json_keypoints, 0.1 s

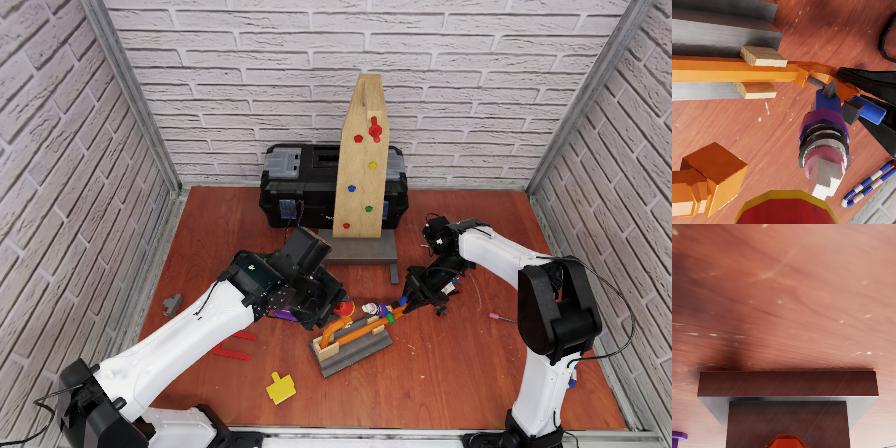R 292 -108 74, -27 54 -80, -89 -45 0, 16. L 221 52 214, 21 -55 -80, 63 -55 55, 35. Camera -116 65 887, 63 -1 -78, 1 -100 1
{"right": {"points": [324.2, -172.9, 169.7, 307.6, -100.3, 73.9, 275.5, -116.5, 73.9]}, "left": {"points": [195.4, 118.1, 310.1, 238.4, 36.5, 228.6, 203.8, 66.6, 198.7]}}

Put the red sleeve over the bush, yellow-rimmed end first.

{"right": {"points": [325.6, -174.7, 169.7, 302.8, -105.9, 73.6, 284.9, -114.9, 73.5]}, "left": {"points": [185.9, 104.2, 312.4, 237.8, 23.0, 236.3, 202.1, 44.9, 206.1]}}
